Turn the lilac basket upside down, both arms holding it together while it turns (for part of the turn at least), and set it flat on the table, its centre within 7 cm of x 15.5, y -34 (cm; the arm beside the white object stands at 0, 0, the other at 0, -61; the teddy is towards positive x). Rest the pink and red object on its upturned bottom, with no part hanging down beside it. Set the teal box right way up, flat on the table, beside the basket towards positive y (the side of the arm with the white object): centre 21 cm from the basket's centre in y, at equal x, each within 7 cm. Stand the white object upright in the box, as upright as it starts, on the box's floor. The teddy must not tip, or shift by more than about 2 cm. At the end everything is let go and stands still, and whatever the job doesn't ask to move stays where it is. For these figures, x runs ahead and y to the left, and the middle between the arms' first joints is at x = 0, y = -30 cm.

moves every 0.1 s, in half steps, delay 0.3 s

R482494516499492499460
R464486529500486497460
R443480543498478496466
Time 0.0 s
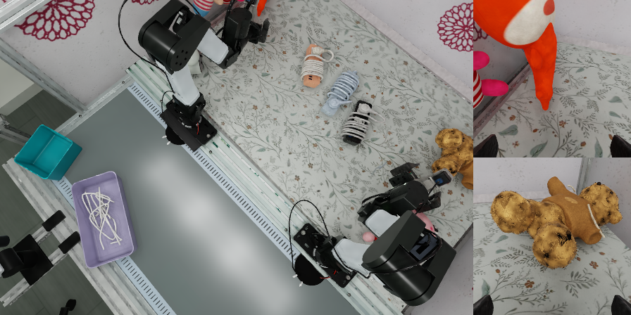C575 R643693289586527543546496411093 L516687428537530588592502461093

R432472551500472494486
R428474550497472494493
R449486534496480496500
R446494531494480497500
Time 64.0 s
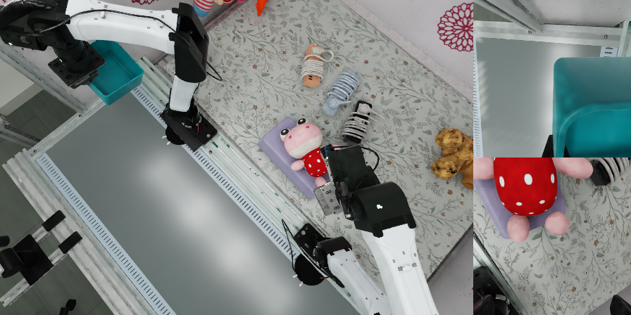C575 R571668278527592527586464536091 L405653349470595506571518568003

R508516483490502499500 L533500567510538501498
R508516483490502499500 L528502560508534500498
R507516481491502497500 L537498563510534501498
R507516481491502497500 L544498567511536503498
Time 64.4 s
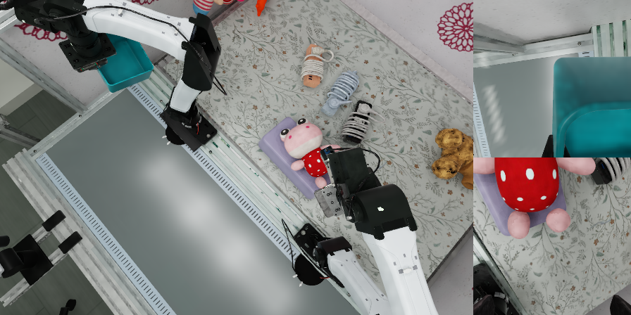C575 R571668278527593526586464537091 L410651358468594514583520551003

R508516483491502497500 L540500560510532501498
R508516483491502497500 L545500560513534498498
R508516483491502497500 L550498561514534497498
R508514483491502497500 L545502557513530495498
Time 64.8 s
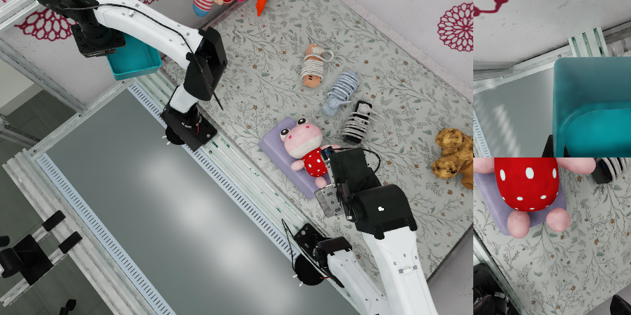C575 R571668278527593526586464537091 L418649368468592524591523534003

R508514483491502497500 L555500558514532494498
R508514483491502497500 L562500556513532493498
R508514483491502497500 L557502551511530491498
R508514483491502497500 L564504549512530490498
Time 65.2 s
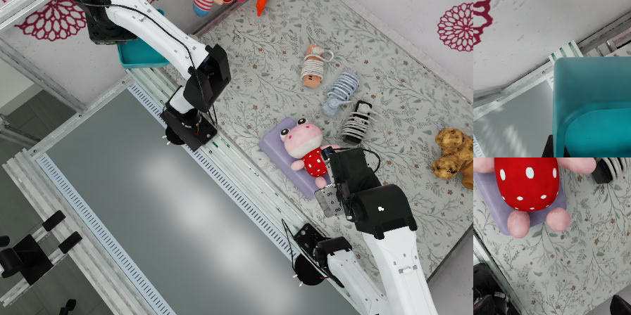C575 R571668278527593526586464537091 L426647376472589535596523517003

R508514483491502497500 L569504546511530488498
R507512484493502499500 L562506542511526488498
R504508490 L568506539511528486498
R503502494 L572508535509528484498
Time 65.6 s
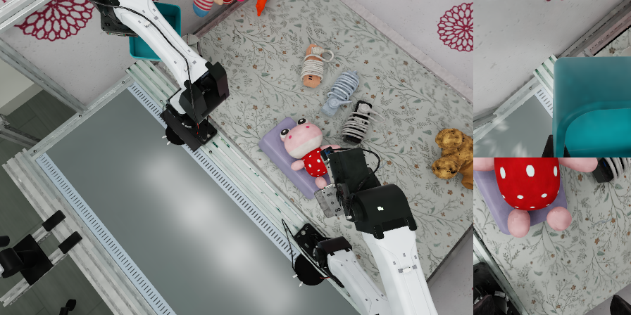C575 R571669277528593524586465537091 L435646381479588543597523501003

L563508532507526484498
L570510528505528483498
L577512523504528482498
L567514519501524484498
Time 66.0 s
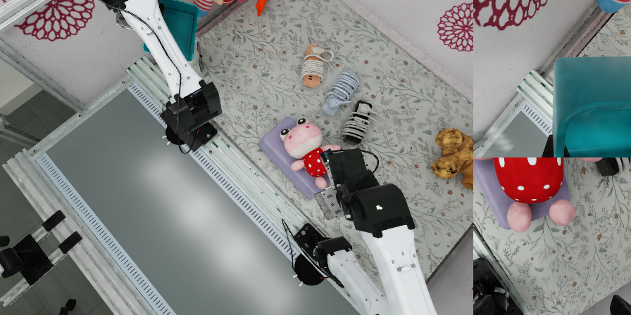C575 R572670276528593523586465538091 L446646385490586549597520484003

L571516515498524482498
L574520509497524480498
L563518510495520482498
L568522504492522482498
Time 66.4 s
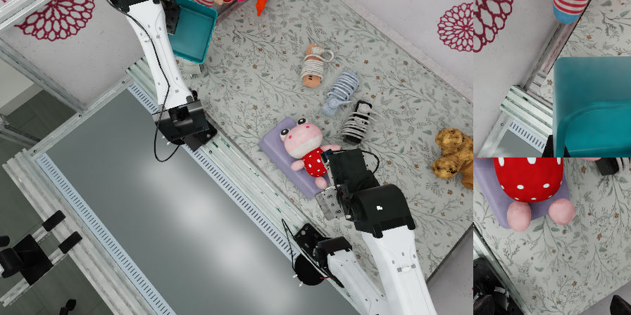C575 R572670275528593523586465537091 L456646386501586551594516470003

L574526501490522482498
L562526501491518483498
L564530497487518485498
L566532494484518485498
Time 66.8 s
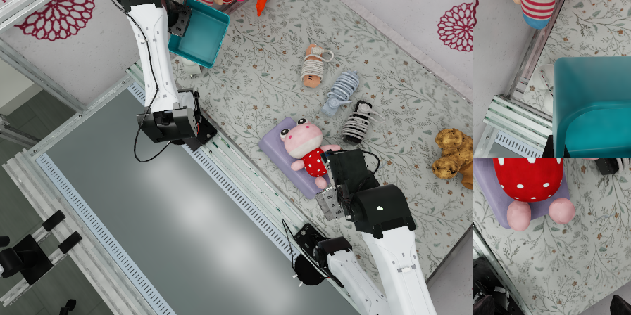C575 R572670275528593523586465537091 L466649385514587547589510456003

L558528497487516488498
L558536494483514489498
L562542493480514489498
L555538497483512492498
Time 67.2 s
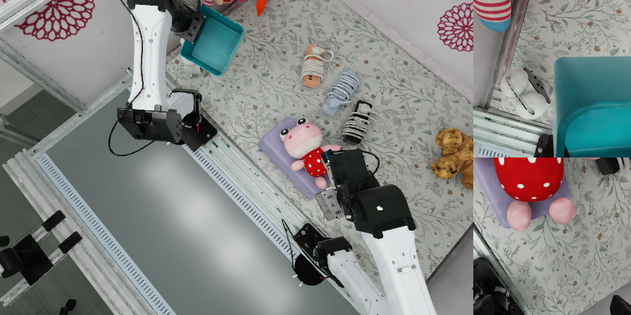C575 R572670275528593522586465537091 L476653382524589538582503443003

L556544496480510495498
L561548494479510496498
L554544496480508498498
L551552493479506502498
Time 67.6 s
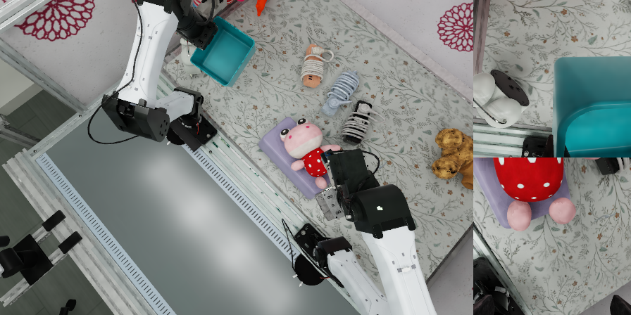C575 R572670275528593522586465537091 L482658380528592528577496436003

L552558492480506506498
L548554490483506506498
L546560486483504509498
L546566486485502510498
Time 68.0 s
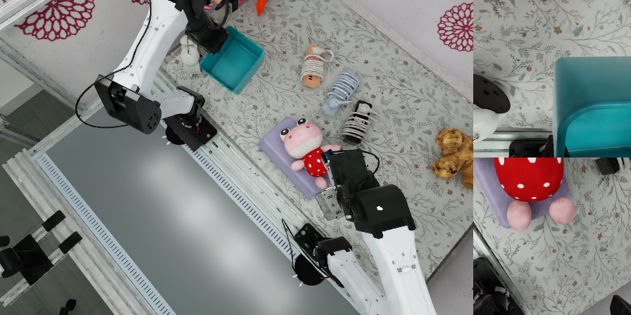C575 R572670275528593522586465537091 L490665377528595516571491430003

L543562483486502512498
L542568479486502515498
L539572476489500517498
L535574475491500519498
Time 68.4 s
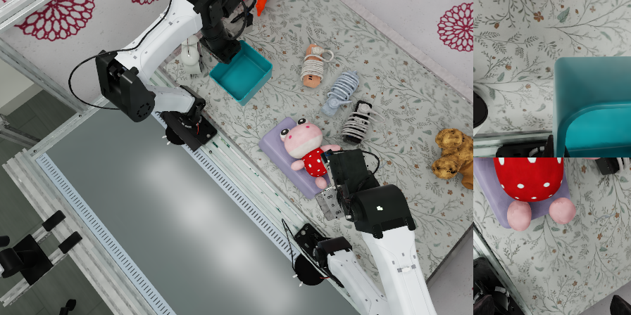C575 R572670275528593522586465537091 L498675373521598504566489426003

L529580472492498520498
L523578475493498519498
L518568478496496516498
L512562484497496511498
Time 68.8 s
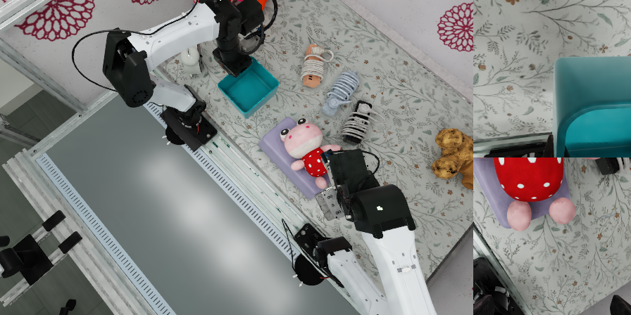C575 R572670275528593522586465537091 L503684368512599499564491424003

L508556488499496510498
L504554490499496510498
L501542493499496507498
L501538496499496504498
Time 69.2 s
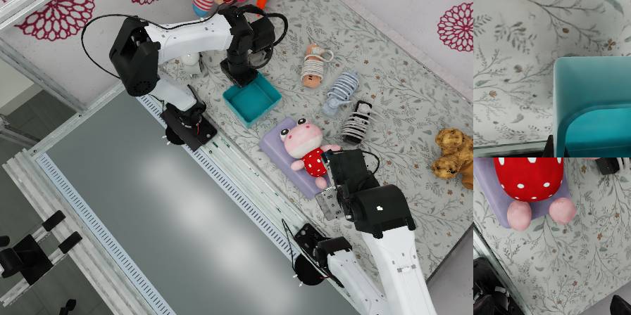C575 R572670275528593522586465537091 L505693365506600497564494423003

L499534499
L496536496
L494536494497498506498
L494534494497498506498
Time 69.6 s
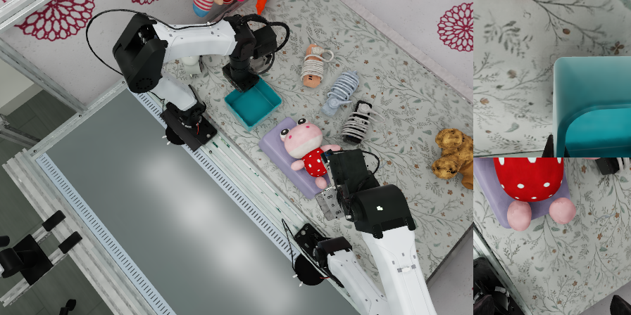C575 R572670275528593522586465537091 L506697365505600498564495423003

L494532494497498506498
L494532494497500506498
L494528494497500506498
L494524494497500506498
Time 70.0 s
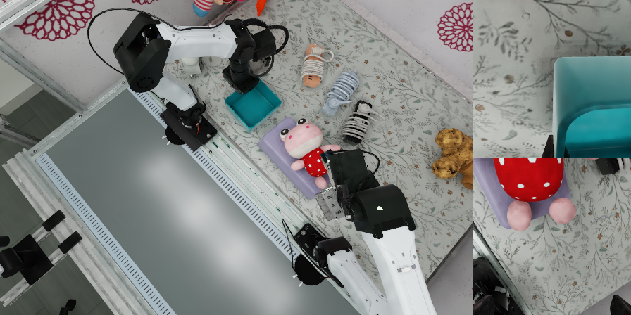C575 R572670275528593522586465537091 L506700365505600498565495424003

L494518494497500506498
L493518493496500507498
L491518492496500507498
L488516492496500507498
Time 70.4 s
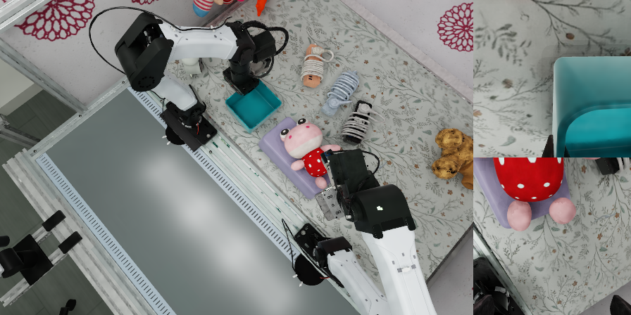C575 R572670275528593522586465537091 L506702365506600498564495424003

L491516492496500507498
L490516490496500507498
L488516492496500507498
L490516493496500507498
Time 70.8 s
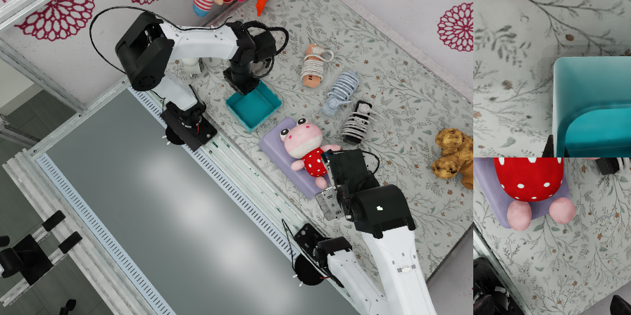C575 R572670275528593522586465537091 L506702365506600498564495424003

L488516492496500507498
L490516493496500507498
L488516492496500507498
L490522493496500507498
L490528493496500507498
L488526492496500507533
L488524492496500507533
L491518492497500506521
L488518492496500507500
L487518490496500507500
L487518490497500509500
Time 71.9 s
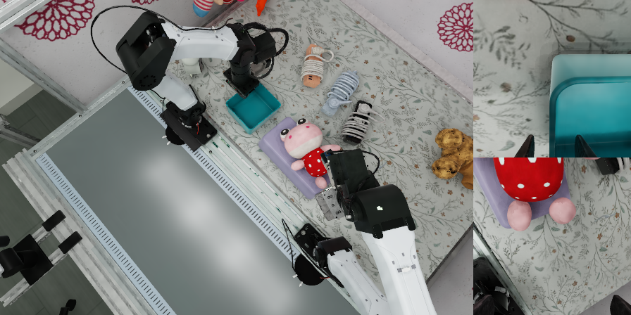C575 R572670275528593522586465537091 L507703365506600498564495424035

L487518490497498509500
L487518490495498509500
L486502492495498509500
L486486492495498509500
L483452498497498509500
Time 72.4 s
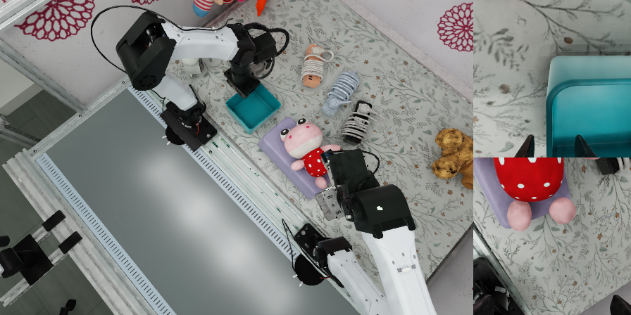C575 R572670275528593522586465537091 L507703365506600498564495424035

L485422505499496507500
L475410523499484510540
L458418535496474516540
L436432550495464523538
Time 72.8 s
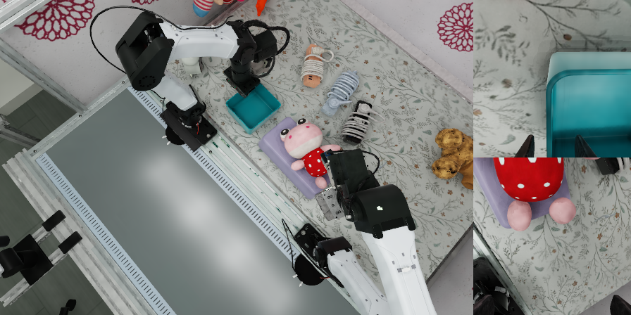C575 R572670275528593522586465537091 L507697366507600499565495424035

L427440557495458528519
L428452558496462527509
L435462557496466524500
L442470552496470521500
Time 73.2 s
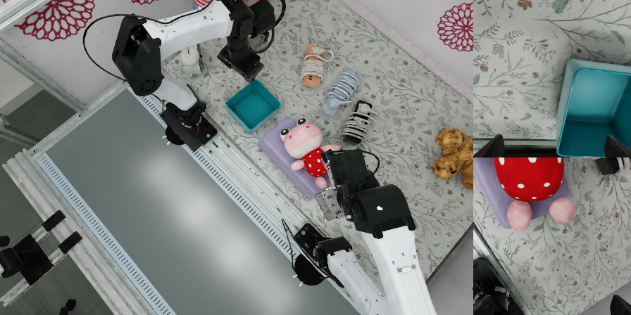C575 R572670275528593522586465537091 L503682375506600502578496438092

L445474555499474518500
L448478561500476514500
L447480565500476514500
L462490546499486513500
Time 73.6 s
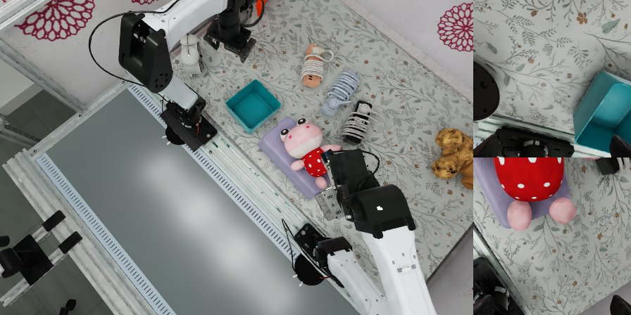C575 R572670275528593522586465537091 L495674386499600504589502455092

L459494544500486511500
L447496544499482510500
L441492554500478508500
L425496542499472507500
